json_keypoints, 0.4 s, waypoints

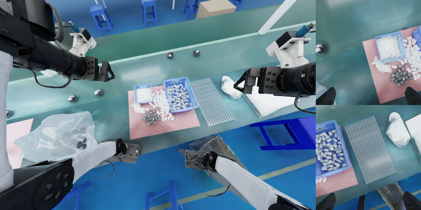R 271 -272 311, 45 0 -89, 1 -100 0, 95. L 275 273 307, 44 -1 -90, 1 -100 1, 95. Camera 64 8 572, 38 9 -92, 12 -99 -5
{"right": {"points": [217.4, -271.9, 418.7, 270.6, -214.4, 311.2, 271.9, -329.0, 311.6]}, "left": {"points": [222.7, 273.7, 415.1, 275.8, 215.3, 308.1, 274.7, 329.9, 306.4]}}

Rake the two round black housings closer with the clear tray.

{"right": {"points": [257.4, -269.9, 385.8, 302.5, -214.5, 275.7, 309.4, -320.5, 276.4]}}
